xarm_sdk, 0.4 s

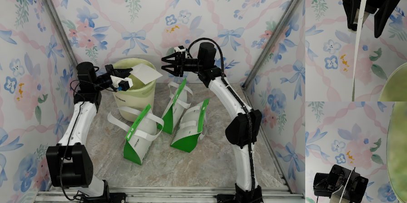R 489 38 405, 10 99 -2, 10 -3 -99, 47. L 429 189 412, 58 -82 0, -24 -17 -96, 0. Camera -143 84 899, 64 1 -77, 1 -100 0
right.set_servo_cartesian([489.4, 38.0, 405.4, -91.4, -6.1, -5.6])
right.set_gripper_position(436)
left.set_servo_cartesian([429.0, 189.0, 412.1, -90.3, -17.2, -144.5])
left.set_gripper_position(2)

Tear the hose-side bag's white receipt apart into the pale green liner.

right.set_servo_cartesian([474.5, 65.9, 386.6, -90.4, -1.0, -2.0])
right.set_gripper_position(425)
left.set_servo_cartesian([437.1, 205.6, 387.5, -89.7, -6.2, -142.3])
left.set_gripper_position(0)
